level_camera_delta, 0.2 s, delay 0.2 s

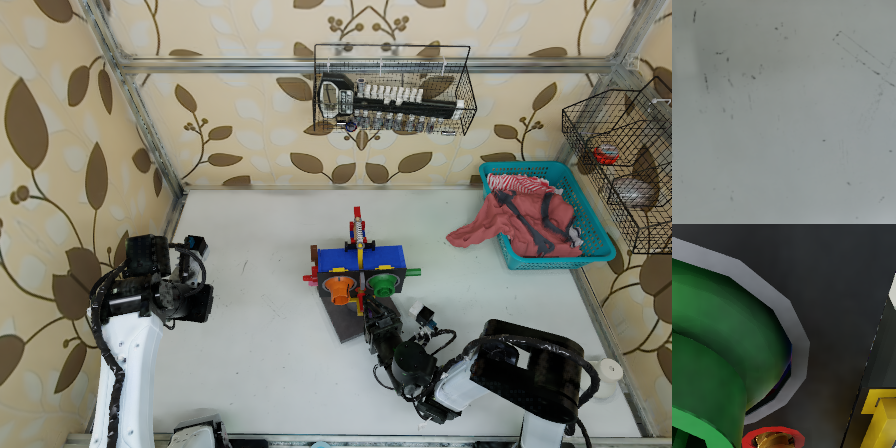R 59 765 399, -36 3 93, 1 100 -3, 31. L -274 680 364, 7 89 46, 99 0 -15, 27. Camera 893, -1 78 63, 100 2 0

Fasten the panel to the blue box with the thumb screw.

R490496496501494502501 L500500500500500500501
